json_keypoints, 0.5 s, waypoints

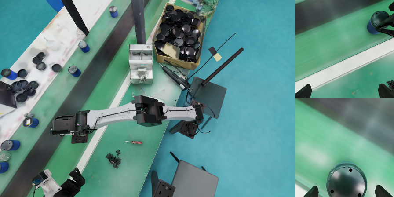R 507 99 57, 41 26 -87, 53 -85 0, 77. L 405 268 138, 53 -23 -82, -39 -92 1, 94. Camera 153 3 778, 15 -28 -95, -90 -43 -2
{"right": {"points": [457.8, 68.0, 161.8, 481.6, 140.1, 56.9, 532.8, 57.4, 56.8]}, "left": {"points": [342.0, 296.5, 236.1, 383.1, 216.2, 138.7, 427.4, 320.7, 137.4]}}

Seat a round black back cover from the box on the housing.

{"right": {"points": [431.4, 50.8, 233.8, 457.3, 125.6, 131.1, 509.1, 41.8, 130.4]}, "left": {"points": [342.1, 296.6, 236.0, 382.9, 215.8, 138.6, 427.7, 321.2, 137.3]}}
